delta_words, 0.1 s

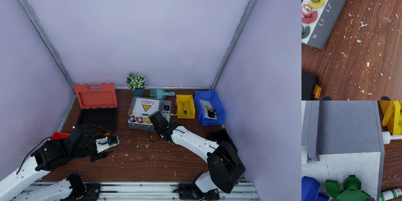R 74 744 447, 11 71 70, 98 4 -19, 30. L -198 646 264, 50 76 41, 30 29 -91, 48. Camera 877, -1 77 64, 100 1 0

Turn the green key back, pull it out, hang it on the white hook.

R up 6 near 6 ccw 1 tipright 1 close 11 L right 0 tipaway 0 open 1
